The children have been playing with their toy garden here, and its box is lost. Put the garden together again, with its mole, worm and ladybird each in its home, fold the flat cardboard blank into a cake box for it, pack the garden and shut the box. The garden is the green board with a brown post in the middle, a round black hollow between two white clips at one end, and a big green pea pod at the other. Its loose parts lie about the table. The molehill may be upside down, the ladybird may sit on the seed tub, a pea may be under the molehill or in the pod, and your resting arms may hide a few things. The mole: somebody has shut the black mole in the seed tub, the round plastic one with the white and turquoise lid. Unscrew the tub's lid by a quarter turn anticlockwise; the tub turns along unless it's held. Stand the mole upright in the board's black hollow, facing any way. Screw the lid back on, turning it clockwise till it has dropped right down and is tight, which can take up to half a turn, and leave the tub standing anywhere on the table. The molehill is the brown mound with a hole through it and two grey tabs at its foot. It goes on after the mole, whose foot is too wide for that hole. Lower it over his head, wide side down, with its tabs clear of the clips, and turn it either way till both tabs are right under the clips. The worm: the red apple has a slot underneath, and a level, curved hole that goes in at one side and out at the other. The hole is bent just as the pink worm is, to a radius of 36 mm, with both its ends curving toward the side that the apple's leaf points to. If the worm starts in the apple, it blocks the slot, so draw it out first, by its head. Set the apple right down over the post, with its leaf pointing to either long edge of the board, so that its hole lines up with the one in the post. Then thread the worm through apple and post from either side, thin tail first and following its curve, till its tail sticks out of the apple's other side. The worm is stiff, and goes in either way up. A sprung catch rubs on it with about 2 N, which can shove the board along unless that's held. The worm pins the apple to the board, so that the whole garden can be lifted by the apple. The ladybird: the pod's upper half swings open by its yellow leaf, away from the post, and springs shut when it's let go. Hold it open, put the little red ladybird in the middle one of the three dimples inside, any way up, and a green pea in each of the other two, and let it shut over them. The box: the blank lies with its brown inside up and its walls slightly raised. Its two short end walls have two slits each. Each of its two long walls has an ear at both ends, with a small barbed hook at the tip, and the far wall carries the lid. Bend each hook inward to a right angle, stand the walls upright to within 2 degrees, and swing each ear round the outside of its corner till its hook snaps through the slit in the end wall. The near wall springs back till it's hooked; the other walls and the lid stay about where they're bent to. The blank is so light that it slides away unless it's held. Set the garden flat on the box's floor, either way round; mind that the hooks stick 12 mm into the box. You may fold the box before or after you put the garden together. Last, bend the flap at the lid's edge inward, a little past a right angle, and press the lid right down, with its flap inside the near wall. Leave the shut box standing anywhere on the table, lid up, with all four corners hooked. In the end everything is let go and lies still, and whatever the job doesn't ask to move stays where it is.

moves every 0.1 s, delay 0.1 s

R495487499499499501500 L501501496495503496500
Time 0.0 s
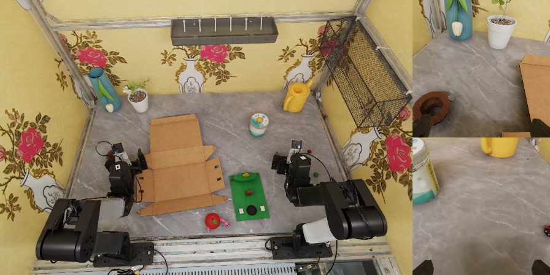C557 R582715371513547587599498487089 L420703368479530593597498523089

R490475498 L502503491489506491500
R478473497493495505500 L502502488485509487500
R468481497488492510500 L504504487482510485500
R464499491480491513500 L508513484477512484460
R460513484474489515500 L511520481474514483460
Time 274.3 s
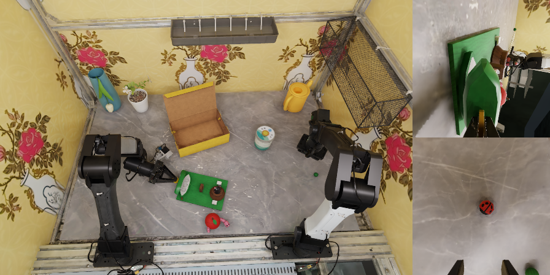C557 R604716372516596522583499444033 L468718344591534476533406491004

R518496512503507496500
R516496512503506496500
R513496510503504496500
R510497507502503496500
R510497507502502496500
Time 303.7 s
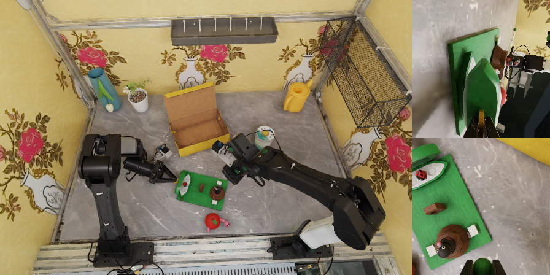C557 R515701346461588527563504577016 L468718344591534476533406491004

R454490502506480505500
R452491502506479506500
R455491502505481505500
R455498501505482505500
R458502500505483505500
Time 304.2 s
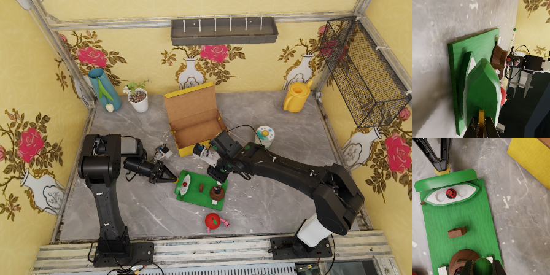C557 R500701346454587520543502590016 L468718344591534476533406491004

R458505500504484505500
R466503501504487505500
R472502502504491505500
R477502502504494505500
R479503501503495505500
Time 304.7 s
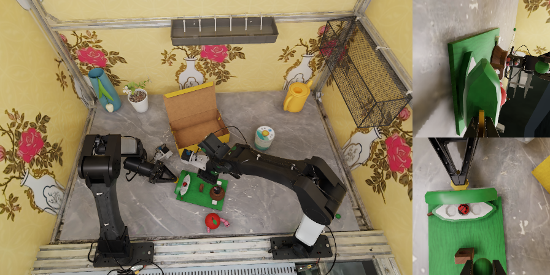C557 R491706345451586515530501595016 L468718344591534476533406491004

R481504501502496505500
R483504501502496504500
R485504500501497504500
R486506498501497503500
R487506498501497503500
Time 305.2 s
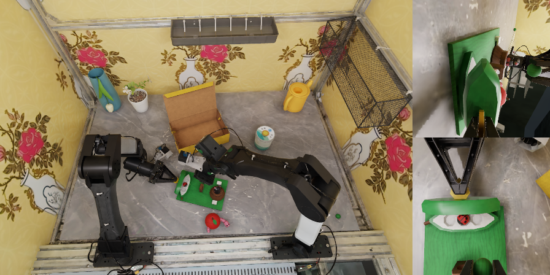C557 R488709346449585515528500596016 L468718344591534476533406491004

R488507497500498503500
R490507497500498502500
R492506496
R493505495
R494504496
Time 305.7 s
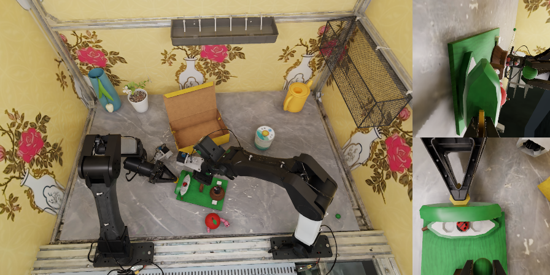C557 R486710347448584515527499596016 L468718344591534476533406491004

R495504496
R495504496
R496504496
R497502497
R498501498
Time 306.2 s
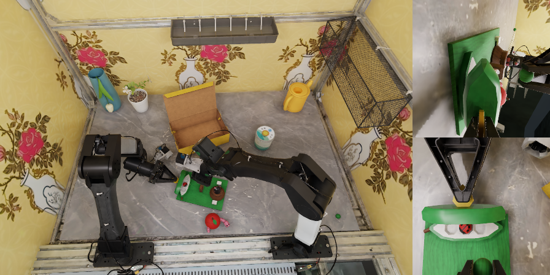C557 R485711346447584514526500597016 L468718344591534476533406491004

hold
hold
hold
hold
R496507502
R491514503
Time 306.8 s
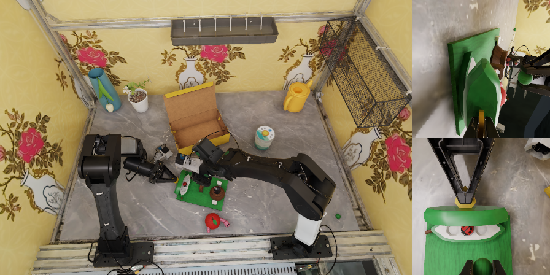C557 R484711346447583514525500597016 L468718344591534476533406491004

R487518504
R486516505
R486509507
R489500508502502503500
R489497509503502503500
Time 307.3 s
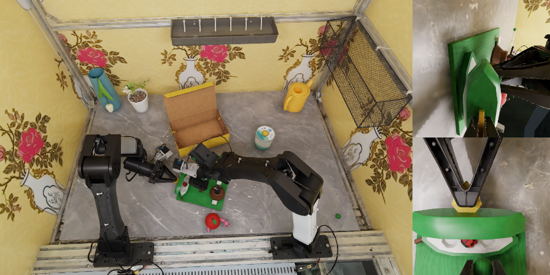C557 R482721345449585511524502597016 L468718344591534476533406491004

R489496509503502503500
R489499509502502502500
R489501509502502502500
R489499509502502502500
R488497509503502502500
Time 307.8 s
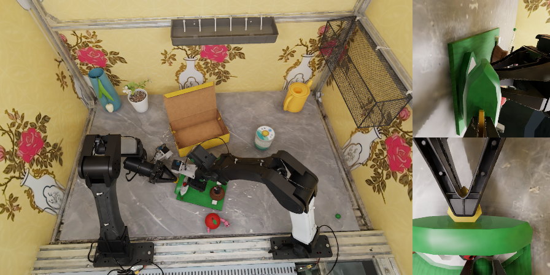C557 R480723345448585511524502597016 L468718344591534476533406491004

R490495509503502502500
R491495508502502502500
R491495507502502502500
R491495507502501502500
R491495507502501502500
R491495507502501502500
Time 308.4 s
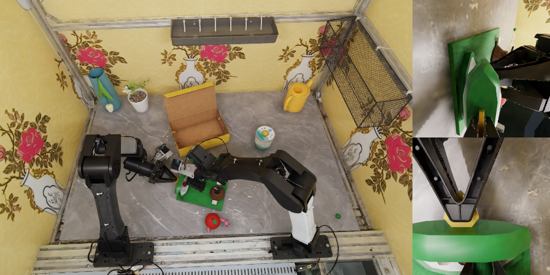C557 R479723346448584512525502597016 L468718344591534476533406491004

R493496505
R495497503
R497496501
R500496501
R501497501
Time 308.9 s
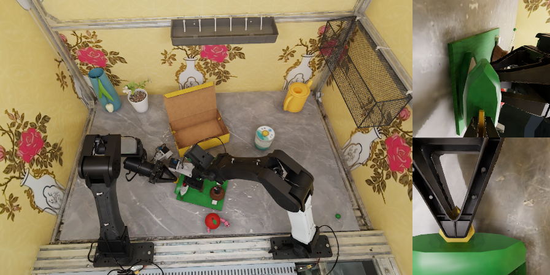C557 R477723347446583514525500597016 L468718344591534476533406491004

R502498500
R503499500
R502499500
R502499500
R502499500
R502499500
R502499500
R501498500
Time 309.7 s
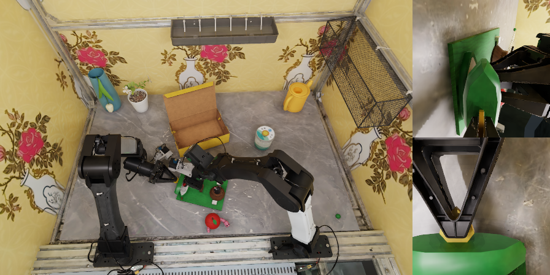C557 R477723347447583514526500597016 L468718344591534476533406491004

R501498500
R501498500
R501498500
R500498500
R500498499501500500514
R500498499501500500507
hold
R499500497
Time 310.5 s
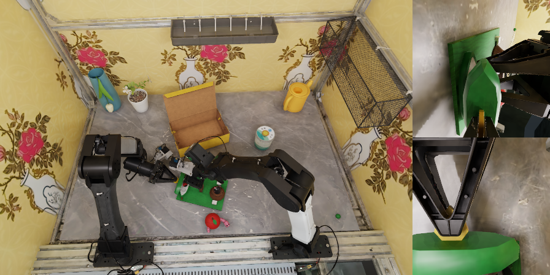C557 R477722348447583515526500596025 L468718344591534476533406491004

R499500497
R499500498
R499500498
R508488496
R517476494
R528458491
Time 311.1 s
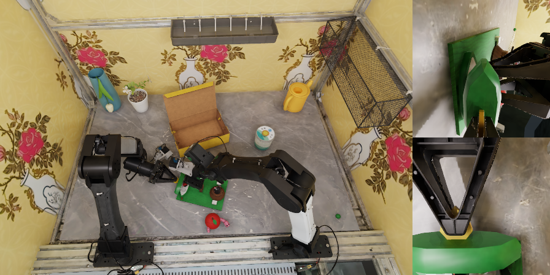C557 R478720347447583514526500597023 L468718344591534476533406491004

R536448491
R543462493498506498500
R550481495495512496500
R544503496494513494500
R546513497493517493500
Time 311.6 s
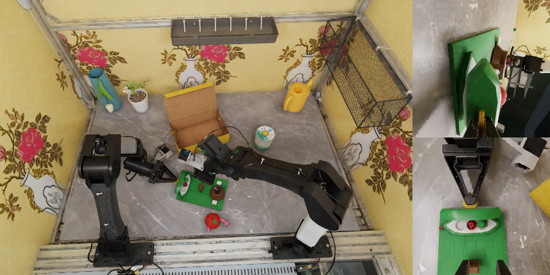C557 R489699343443580518529499596023 L468718344591534476533406491004

R547513500494521494500
R544510503495520495500
R545506506497522497500
R547506506497524497500
R543508505497522496500
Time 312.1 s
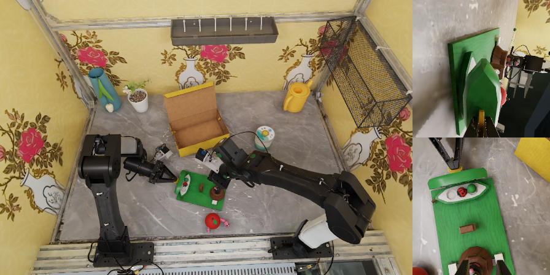C557 R504701341450584523547504588023 L468718344591534476533406491004

R545507505497523496500
R547507505496524496500
R545509503496522496500
R546508503496523496500
R548509502496523496500
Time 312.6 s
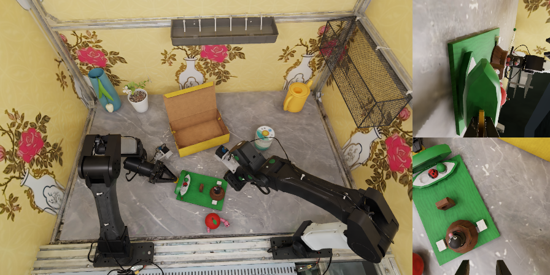C557 R518700341457585531567507574023 L468718344591534476533406491004

R545510502496521495500
R547509501496522495500
R549509500495523495500
R545510499495522495500
R547510498495522495500
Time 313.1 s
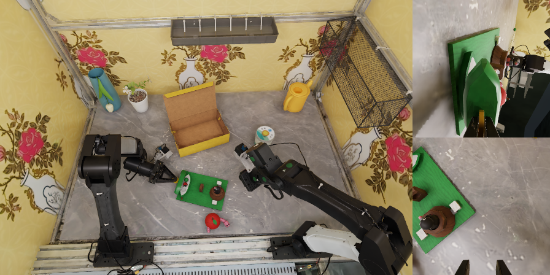C557 R533700340466586537582509556023 L468718344591534476533406491004

R549510496495523495500
R547510496495521495500
R548509493495522494509
R548510491494522494509
R546511491494520494506
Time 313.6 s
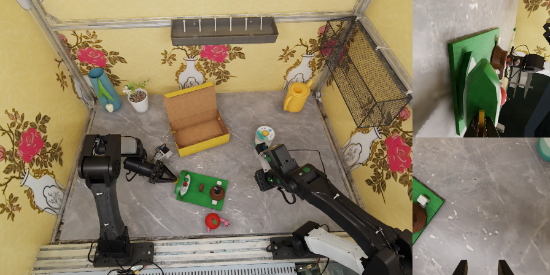C557 R548700339476588541593509535029 L468718344591534476533406491004

R548510488494521495500
R549510486494521495500
R546510485494520495500
R546510483493519495500
R546510480492519495500
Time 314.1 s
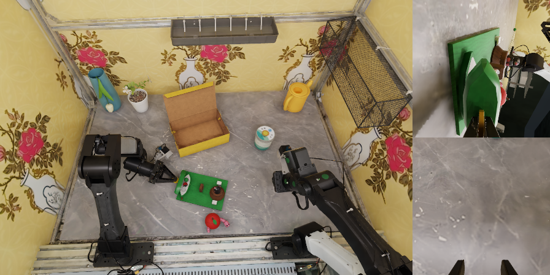C557 R564700336487589543599509510032 L468718344591534476533406491004

R544510480493518495500
R542510476492517496500
R542510474492516496500
R542509473492515496500
R539509471492514497500
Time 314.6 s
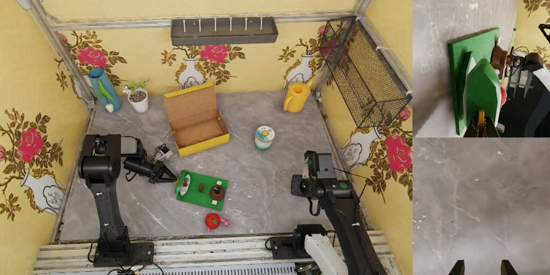C557 R581700330502591542598506482032 L468718344591534476533406491004

R537509470491512498500
R536510469491512499500
R523509477492506500500
R522508478494505500500
R524507477494506500500
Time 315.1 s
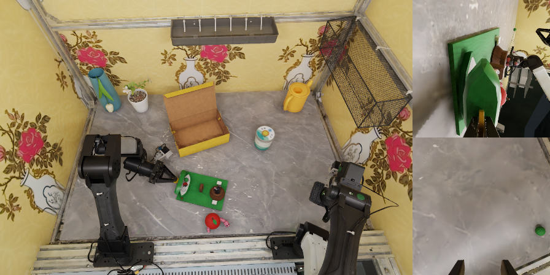C557 R597700320513592537591503460032 L468718344591534476533406491004

R534507473494511500500
R523507480495506501500
R521513483495503501500
R521517485496502501500
R525521484497504501500
